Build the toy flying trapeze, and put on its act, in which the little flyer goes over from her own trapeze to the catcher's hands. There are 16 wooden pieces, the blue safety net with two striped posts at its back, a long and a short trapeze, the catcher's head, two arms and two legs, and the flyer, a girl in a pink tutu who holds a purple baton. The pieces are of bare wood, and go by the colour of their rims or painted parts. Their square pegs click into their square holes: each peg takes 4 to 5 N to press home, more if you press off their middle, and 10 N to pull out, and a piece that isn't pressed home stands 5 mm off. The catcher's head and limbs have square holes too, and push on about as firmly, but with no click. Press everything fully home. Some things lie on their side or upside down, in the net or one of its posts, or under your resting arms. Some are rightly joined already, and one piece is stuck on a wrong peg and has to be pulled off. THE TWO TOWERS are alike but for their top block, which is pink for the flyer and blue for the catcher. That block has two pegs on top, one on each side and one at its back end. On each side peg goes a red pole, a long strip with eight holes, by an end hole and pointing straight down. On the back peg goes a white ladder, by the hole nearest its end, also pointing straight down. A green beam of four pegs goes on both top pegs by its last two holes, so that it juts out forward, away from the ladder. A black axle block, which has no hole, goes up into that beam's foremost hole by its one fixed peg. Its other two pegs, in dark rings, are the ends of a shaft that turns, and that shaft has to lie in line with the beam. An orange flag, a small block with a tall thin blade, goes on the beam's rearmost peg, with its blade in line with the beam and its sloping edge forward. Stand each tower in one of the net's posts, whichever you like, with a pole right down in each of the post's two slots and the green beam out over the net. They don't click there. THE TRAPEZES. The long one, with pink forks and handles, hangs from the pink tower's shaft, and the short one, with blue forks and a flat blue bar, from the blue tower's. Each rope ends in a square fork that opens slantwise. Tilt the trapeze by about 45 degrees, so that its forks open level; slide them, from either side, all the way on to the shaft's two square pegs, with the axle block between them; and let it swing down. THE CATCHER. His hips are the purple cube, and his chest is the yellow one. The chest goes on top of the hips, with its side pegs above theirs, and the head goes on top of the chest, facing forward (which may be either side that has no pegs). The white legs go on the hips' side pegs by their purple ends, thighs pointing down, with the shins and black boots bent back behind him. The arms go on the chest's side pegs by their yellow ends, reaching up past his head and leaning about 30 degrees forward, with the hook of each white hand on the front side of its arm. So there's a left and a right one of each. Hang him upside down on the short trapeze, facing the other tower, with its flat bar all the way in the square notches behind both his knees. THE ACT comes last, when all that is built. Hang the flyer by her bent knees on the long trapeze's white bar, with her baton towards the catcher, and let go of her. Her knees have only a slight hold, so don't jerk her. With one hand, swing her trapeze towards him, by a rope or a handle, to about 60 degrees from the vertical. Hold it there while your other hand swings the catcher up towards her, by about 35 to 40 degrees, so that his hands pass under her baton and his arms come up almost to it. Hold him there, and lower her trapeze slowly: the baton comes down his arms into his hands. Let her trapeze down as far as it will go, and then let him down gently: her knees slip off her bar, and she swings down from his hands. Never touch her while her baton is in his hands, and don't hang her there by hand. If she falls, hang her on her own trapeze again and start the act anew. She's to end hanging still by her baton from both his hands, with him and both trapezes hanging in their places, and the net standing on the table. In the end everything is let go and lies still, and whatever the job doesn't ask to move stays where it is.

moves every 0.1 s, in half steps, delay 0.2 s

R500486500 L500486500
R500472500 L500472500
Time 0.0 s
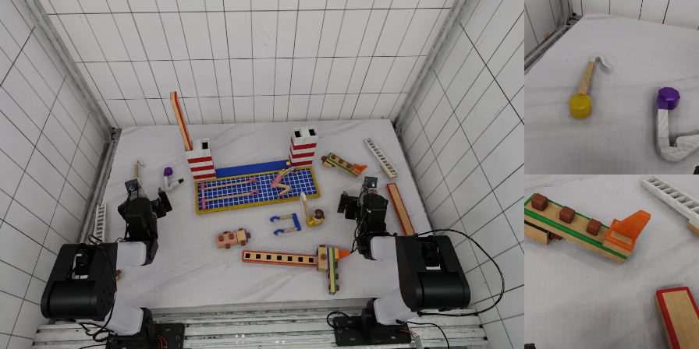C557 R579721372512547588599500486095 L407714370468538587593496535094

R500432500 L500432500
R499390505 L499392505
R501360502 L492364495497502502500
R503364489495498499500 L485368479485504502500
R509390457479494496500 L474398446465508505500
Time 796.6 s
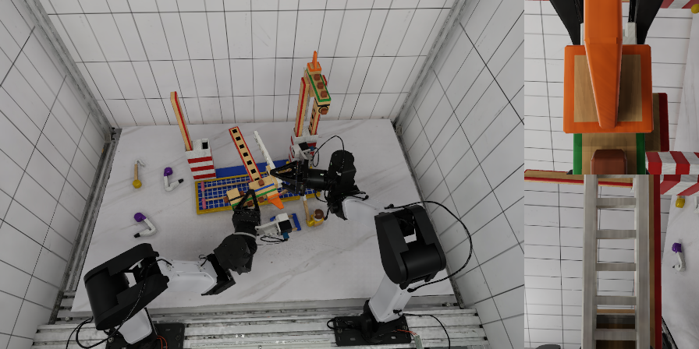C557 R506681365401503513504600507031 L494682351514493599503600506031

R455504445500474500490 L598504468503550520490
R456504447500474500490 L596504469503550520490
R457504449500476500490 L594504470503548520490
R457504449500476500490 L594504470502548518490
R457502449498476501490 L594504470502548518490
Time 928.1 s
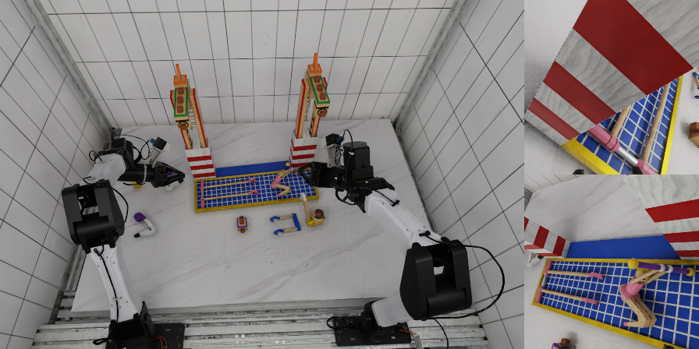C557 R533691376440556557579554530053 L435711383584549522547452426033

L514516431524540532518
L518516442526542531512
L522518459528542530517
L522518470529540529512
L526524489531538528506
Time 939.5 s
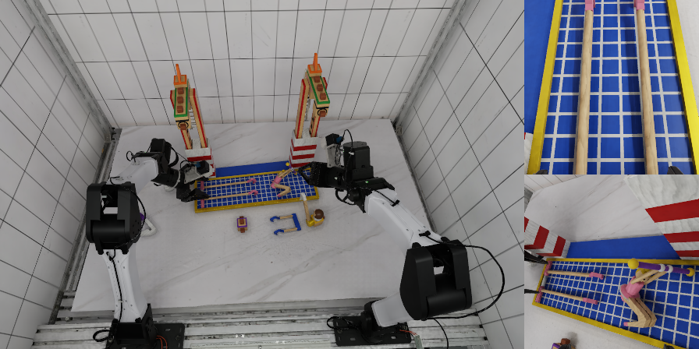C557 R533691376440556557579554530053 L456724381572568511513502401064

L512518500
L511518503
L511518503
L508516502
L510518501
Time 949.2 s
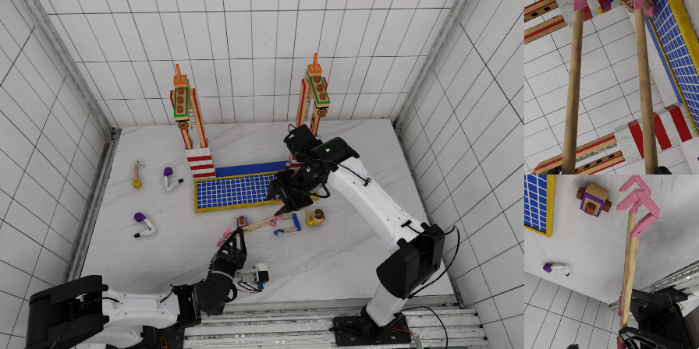C557 R506680340445583492546522414045 L483695328525510596463593500053

R504518491490500495500 L501488502
R504518491490500495500 L501494502
R504518491490500495500 L501496502
R504518491490500495500 L501496502
R504518491490500495500
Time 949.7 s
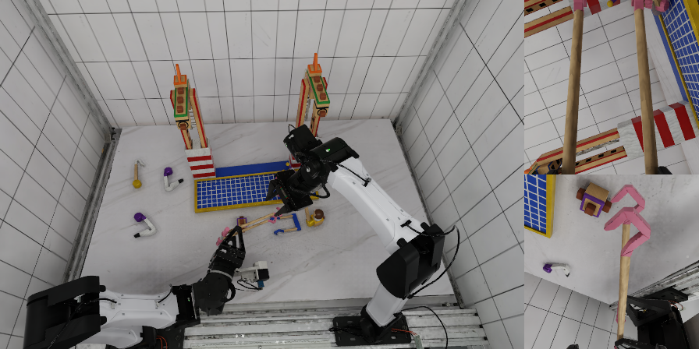C557 R506681340445583492546522414045 L483693328524508597466594501053

R504518491490500495500
R504514491492500495500
R502508492493500497500
R502504492
R503504493
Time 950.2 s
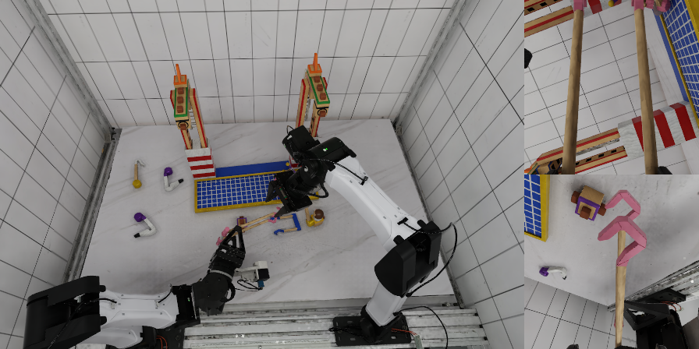C557 R506682340446584490547519414045 L483692328524508597466594501053

R501504495
R501504495
R501504495
R501504495
R501504495
R501504495
R501504495
R501504497
R501504497
R501504497
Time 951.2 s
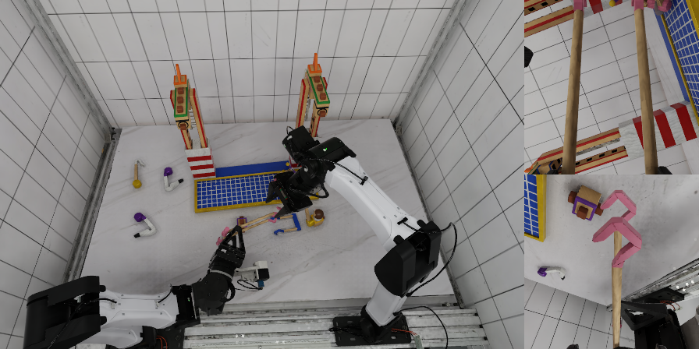C557 R507683339447584489547518413045 L483692328524508597466594501053

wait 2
R495508499
R489514497 L498498501
R485520498
R482518502499500503500
R484516508
R485512509
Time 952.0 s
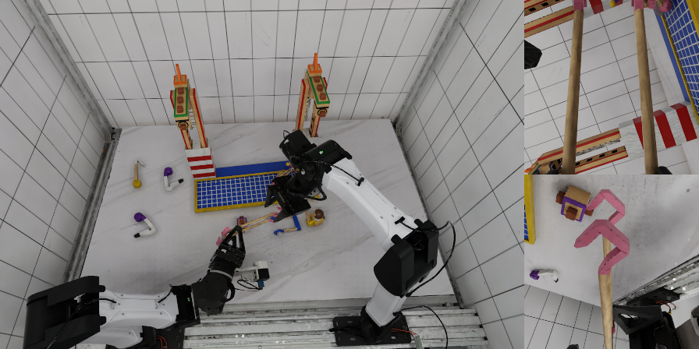C557 R505686337448584486548515413045 L483692328525507597467594501053

R486508508
R485510507502498503500
R485510507
R488510507 L498504501
R490506506 L498504501
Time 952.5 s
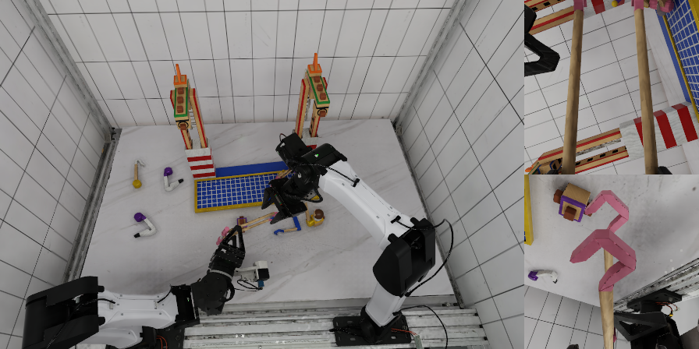C557 R504688338447584485548515413045 L483692328525507597467594501053

R493500507
R494500506
R496500505 L498502501
R497500507
R496500505
R496500505
R497500507
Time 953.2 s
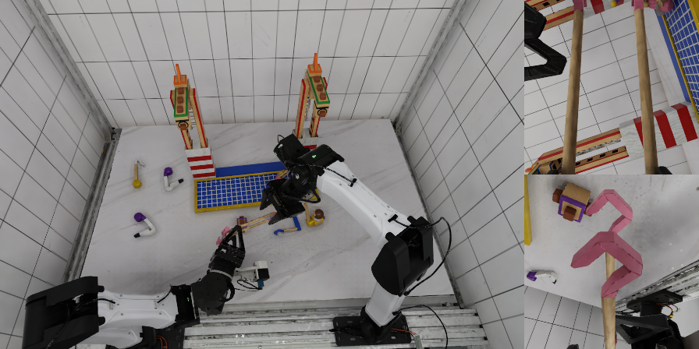C557 R503689338447583485548515414045 L483692328525508597467594501053

R497500507
R496500505
R497500507
R497500507
R497500507
R495500508
R493500511504502502500
R494500509
R494498509
R498498504
R502498499500500500500
hold
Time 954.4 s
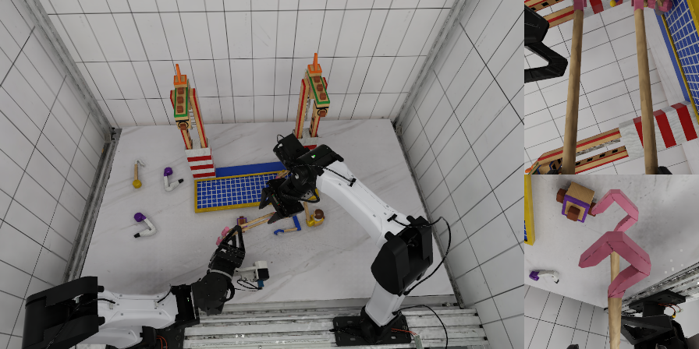C557 R502689338446583486547516413045 L483692328525508597466594501053

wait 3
R498502501
R496506500
R493510500
R489514497
R487514498
R487514501
R490510504
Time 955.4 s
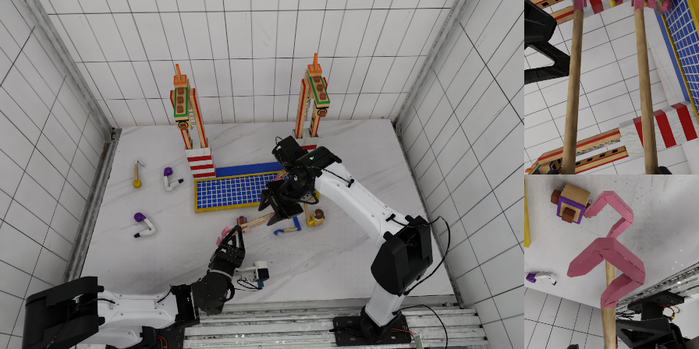C557 R501691337447583484548514413045 L483692328525508597466594501053

R490510506
R489512505
R490508504
R490510504
R491510505
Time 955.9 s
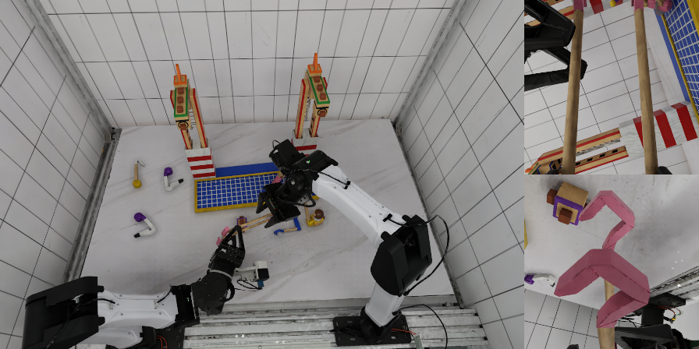C557 R500693337446583485548515413045 L483692328525508597466594501053

R493510504
R494508506
R496504505
R497504507
R499504505
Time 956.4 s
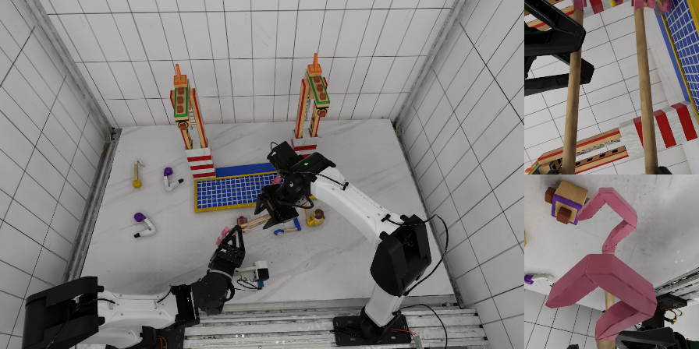C557 R499694337446583485547515413045 L483692328525508597466594501053

R499504505
R499504505
R499504505
R499504505
R499504505
R499504503
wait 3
